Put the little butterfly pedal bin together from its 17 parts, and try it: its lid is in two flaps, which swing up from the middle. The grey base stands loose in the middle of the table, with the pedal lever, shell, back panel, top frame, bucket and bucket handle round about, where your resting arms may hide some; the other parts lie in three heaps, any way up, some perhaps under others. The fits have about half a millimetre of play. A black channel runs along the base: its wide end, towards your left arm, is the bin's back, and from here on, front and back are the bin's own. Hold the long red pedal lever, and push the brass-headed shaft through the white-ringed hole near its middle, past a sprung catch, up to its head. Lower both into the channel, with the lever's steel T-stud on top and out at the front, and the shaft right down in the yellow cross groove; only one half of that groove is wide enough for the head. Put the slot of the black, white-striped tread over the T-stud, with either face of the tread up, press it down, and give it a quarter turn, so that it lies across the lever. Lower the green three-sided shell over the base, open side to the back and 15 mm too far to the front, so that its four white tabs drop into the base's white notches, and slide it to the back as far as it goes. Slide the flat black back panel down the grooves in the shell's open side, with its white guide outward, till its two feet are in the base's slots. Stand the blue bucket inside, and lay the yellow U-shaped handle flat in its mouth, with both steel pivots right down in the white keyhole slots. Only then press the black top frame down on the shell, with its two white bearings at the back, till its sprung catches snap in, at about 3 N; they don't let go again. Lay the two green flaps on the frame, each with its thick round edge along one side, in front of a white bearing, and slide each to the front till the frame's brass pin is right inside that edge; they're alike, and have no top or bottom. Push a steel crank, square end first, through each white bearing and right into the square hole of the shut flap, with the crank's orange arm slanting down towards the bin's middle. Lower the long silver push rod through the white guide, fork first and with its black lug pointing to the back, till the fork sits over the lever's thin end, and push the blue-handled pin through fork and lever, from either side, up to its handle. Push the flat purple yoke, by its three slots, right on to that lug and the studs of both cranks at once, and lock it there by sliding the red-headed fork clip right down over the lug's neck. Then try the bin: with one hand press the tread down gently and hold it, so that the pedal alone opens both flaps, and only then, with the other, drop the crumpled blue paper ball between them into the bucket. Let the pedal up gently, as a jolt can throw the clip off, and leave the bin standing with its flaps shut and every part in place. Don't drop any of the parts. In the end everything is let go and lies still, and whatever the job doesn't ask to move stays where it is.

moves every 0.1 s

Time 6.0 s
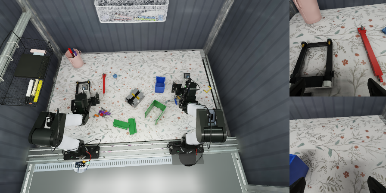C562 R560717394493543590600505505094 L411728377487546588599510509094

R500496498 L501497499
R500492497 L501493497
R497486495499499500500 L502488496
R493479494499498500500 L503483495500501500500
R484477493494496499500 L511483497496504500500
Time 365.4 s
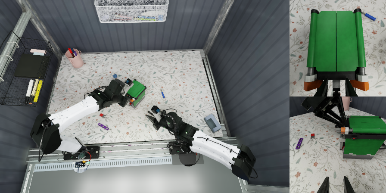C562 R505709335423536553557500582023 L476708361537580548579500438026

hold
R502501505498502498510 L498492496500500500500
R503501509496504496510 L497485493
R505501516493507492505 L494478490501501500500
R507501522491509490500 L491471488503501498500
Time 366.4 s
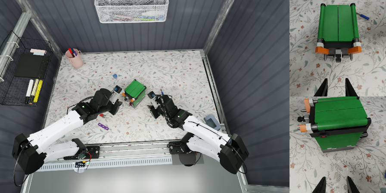C562 R509711351447564556572500569032 L465703348544570556579499438026

R521516524481513486500 L477500475521502482500
R523518523480513486500 L482502480521502482500
R526520522479513486500 L486502484521502482500
R527521519479513487500 L491501489520502484500
R528521518478513488500 L493501492518502486500
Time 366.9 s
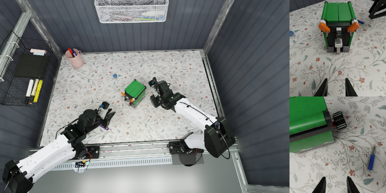C562 R516716365468583547583501555032 L456711338556548568578499437026

R530523515477513488500 L498494497514502490500
R531523514477513488500 L502489501510501493500
R533525510476513489500 L504486503507501495500
R532524506477512490500 L503489502505501496500
R526519500481510492500 L502492501504501498500
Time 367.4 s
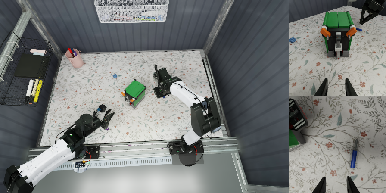C562 R526723376486595529591501540032 L456710338559538571577499436026

R522517496484508494500 L501495500503501499500
R519514494485507495500 L501496500
R518513495486507495500 L501497500
R517513495487506495500
R513511492489504496500
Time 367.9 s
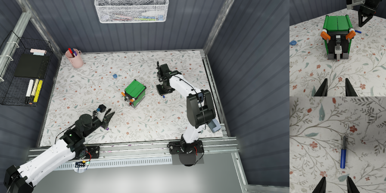C562 R531727378493598518594501533032 L457709338560536572577500436027

R510511491491503497500
R508511491493503497500
R507512492494503498500
R507513493494503498500
R507514494494503498500
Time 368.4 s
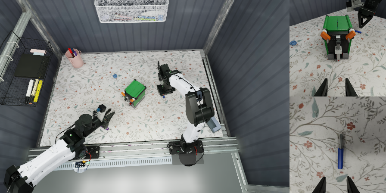C562 R533729378495599514595501532032 L457709338560536572577500436027

R506512494494502498500
R505509494495502498500
R504506494496502499500
R504505494497502499500
R504505494497502499500
R504505494497501499500
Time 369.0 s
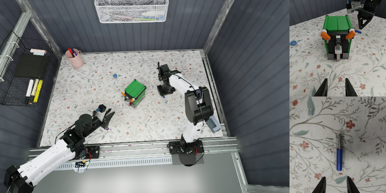C562 R533731378495599513595501531032 L457709338560536572577500436027

R504505494497501499500
R503504494497501499500
R502504494497501499500
R502504494497500499500
R501503495
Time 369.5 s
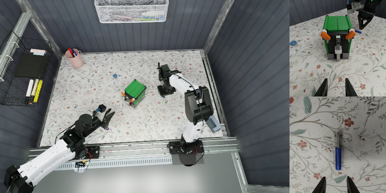C562 R534731377496599511595501530032 L457709338560536572577500436027

R501502497
R501502498
R501501498
R500501499
hold
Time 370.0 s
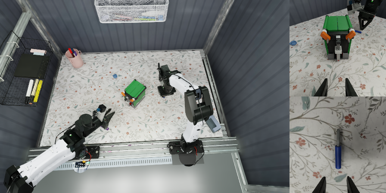C562 R534732376497599510595500530032 L457709338560536572577500436027

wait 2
R500504501
R501508502
R501512504
R501513506
R500508507
R499506507503500501500
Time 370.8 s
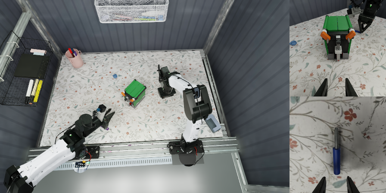C562 R535736376497600507596500529032 L457709338560536572577500436027

R498505507504500501500
R498507506503500501500
R499507506
R499507506
R499506506
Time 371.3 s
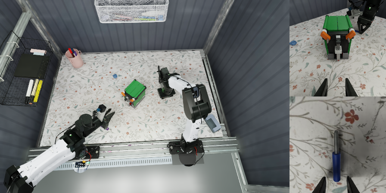C562 R535739376497600508596500529032 L456709338560536572577500436027

R499504505
R499502505
R499500505
R499500505
R499500504
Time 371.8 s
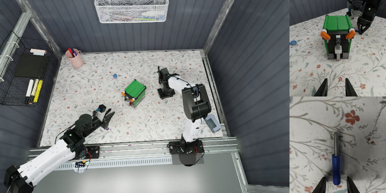C562 R535740377497600509596500529032 L456709338560536572577500436027

R499500504
R499500503
R499500502
R500500501
hold
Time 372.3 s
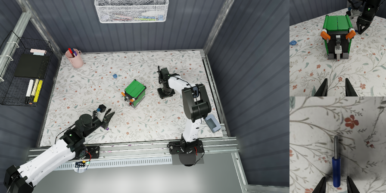C562 R534740378496599510596500529032 L456709338560536572577500436027

hold
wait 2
R500500500500500500474
R500500500500500500474
R500500500500500500488
hold
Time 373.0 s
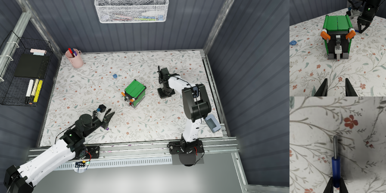C562 R534740378496599510596500529010 L456709338560536572577500436027

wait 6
R500490500 L497497504498498502500
R500479500 L494494507495496504500
R501465497 L489487513492493506500
R501452495 L485482517489491508500
R501452496 L485488513490492508500
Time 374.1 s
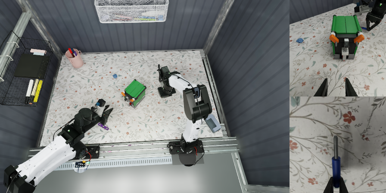C562 R535734376497600508596500529010 L454703342552544573581500442027

R501448491 L485493509488493508500
R502449485 L483498506487493509500
R502447480500499500500 L481495508486492510500
R502458485 L486497504489494507500
R500459481501499498500 L484497502489494507500
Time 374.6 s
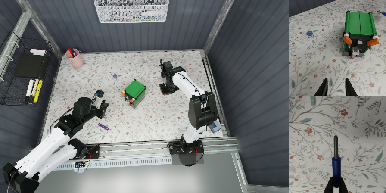C562 R536720373497600509596500529010 L449700347541559570586500449027

R499460475500498496500 L480498502487493508500
R497457471500497495500 L478491504487491508500
R491459469500495490500 L475485505485490508500
R487466465500494485500 L471487502481489509500
R482479465500492480500 L468489499480488510500
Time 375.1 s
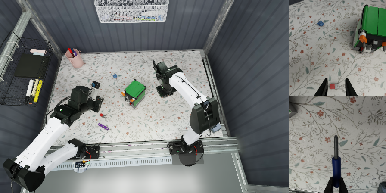C562 R531710362507599508592491539010 L441693351527573563592500460027

R482486467502492478500 L470491495480489509500
R485489474506492477500 L479500489484493507500
R485492479508493477500 L485506488489496505500
R485492483511492478500 L491509488493498503500
R485490485514491479500 L493506492496498502500
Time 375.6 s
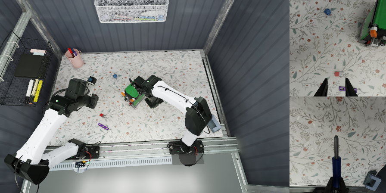C562 R521710350530594517577465554010 L436691350520582554594500466027

R485487486516490481500 L494503495497498501500
R484485487518489482500 L495503496
R483484488519489484500 L496502498
R481483489520488486500 L498500499
R479484489521487488500
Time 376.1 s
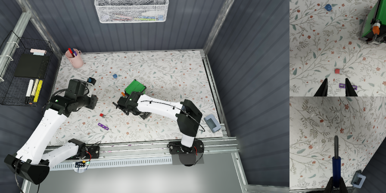C562 R512709342541582541556442559010 L435692349518584552594500467027

R476485490522486489500
R473495494521487492500
R470504499519488494500
R476504504516492497500
R479512510512495499500
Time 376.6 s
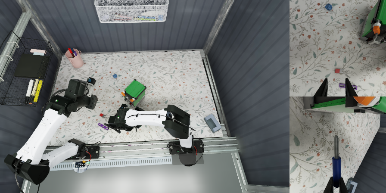C562 R501713338540569561540427556010 L434692349518584552594500467027

R481518513510498501500
R480525515508499501500
R482530515506499501500
R485529515505499501500
R488524514505499501500
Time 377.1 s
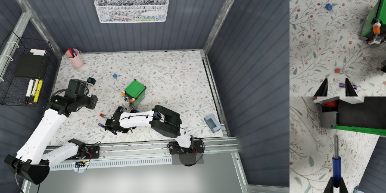C562 R494726341539566564539425554010 L434692349518584552594500467027

R491519513505499500500
R493513510504499500500
R496509510504498499500
R498506510504499499500
R499505510504499498500
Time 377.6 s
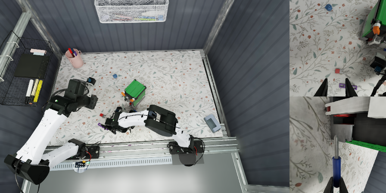C562 R492733344537566565541426553010 L434692349518584552594500467027

R500505509503499498500
R500504508503499498500
R500503508503499498500
R500503508503499498500
R501502507503499497500
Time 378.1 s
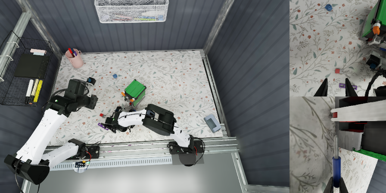C562 R491737346537567565541426553010 L434692349518584552594500467027

R502499506504499497500
R502496504504499497500
R502495504503499497500
R502495503503499497500
R502495503503499498500
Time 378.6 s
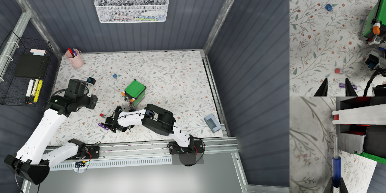C562 R491737346537566565541425552010 L434692349518584552594500467027

R502495503503499498500
R502496502
R502497501
R502498500
R502499499
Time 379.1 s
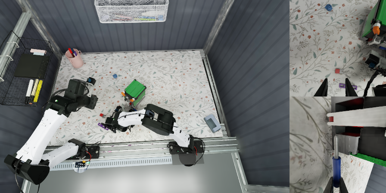C562 R491736347537564567539423551010 L434691349518584552594500467027

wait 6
R498501502
R496502504500499502500
R495503504
R493504505501498503500
R492505507501497503500
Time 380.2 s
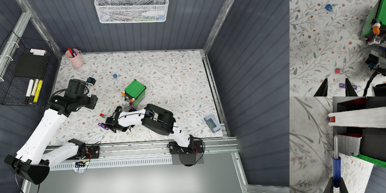C562 R491737348537564568538423551010 L434691349518584552594500467027

R492505506501497503500
R493503506501498503500
R494501505
R495500504
R496500503
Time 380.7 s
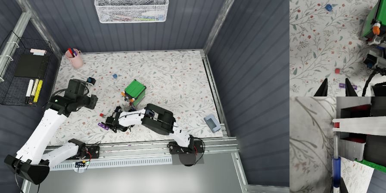C562 R490738348535564568539424552010 L434691349518584552594500467027

R496500503
R497500502
R498500502
hold
hold
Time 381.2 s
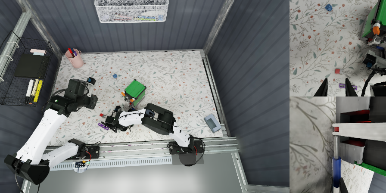C562 R489738349534564569539424552010 L434691349518583552594500467027

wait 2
R500500500499503499500
R501500499499506499500
R500500499499505499500
R501502499499504499500
R502502498498503500500
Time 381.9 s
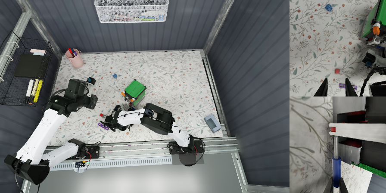C562 R489738349536564568540423550010 L434691349518583552594500467027

R501502498498503500500
R500502498
R499503498
R501504497
R501503498
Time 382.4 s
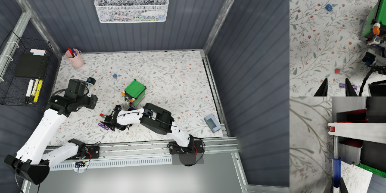C562 R489738349538564567541424550010 L434691349518583552594500467027

hold
hold
hold
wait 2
R498500501
R497500502
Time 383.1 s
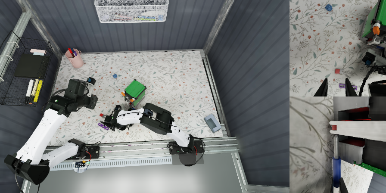C562 R489738349538565566542424551010 L434691349518583552594500467027

R496500503
R496500504
R498500502
hold
hold
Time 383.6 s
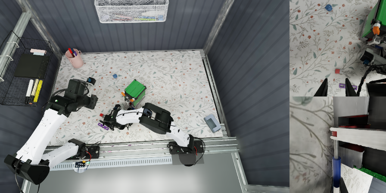C562 R488738350538565566542425550010 L434691349518583552594500467027

hold
R497500502
R495500504
R493500506
R492499507
R493500505
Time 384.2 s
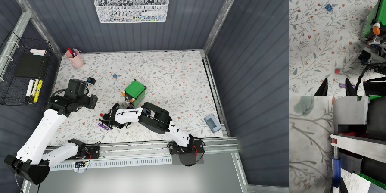C562 R486738351538565565542425550010 L434691349518583552594500467027

R494500505
R494500505
R494500504
R494500505
R493500505
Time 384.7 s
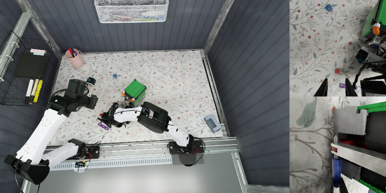C562 R485738353538565565542425550010 L434691349518583552594500467027

R494500504
R496500503
R498500501
R498500501
R498500501
R498500501
R498500501
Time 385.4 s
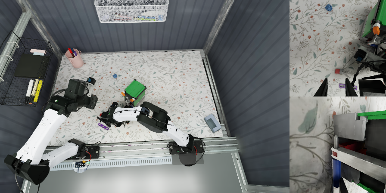C562 R484738354538565565542425551010 L434691349518583552594500467027

R498500500
hold
hold
hold
R499501501501500501506
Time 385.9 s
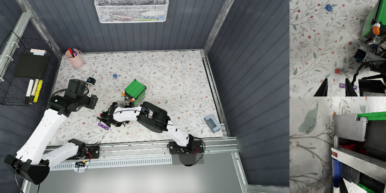C562 R484738354538565566541424551010 L434691349518583552594500467027

R499501501501500501506
R499500501501500501505
hold
R502499500
R502499500
R498494493500499499500
R494488486
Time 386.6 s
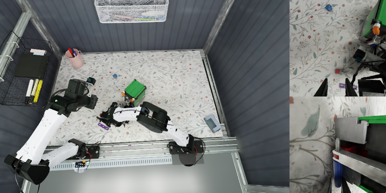C562 R483738354538565566542425551015 L434691349518583552594500467027

R494482483
R493478481499500501500
R504474484497502505500
R513468487496503508500
R521459486494504514500 L502504498498501501517
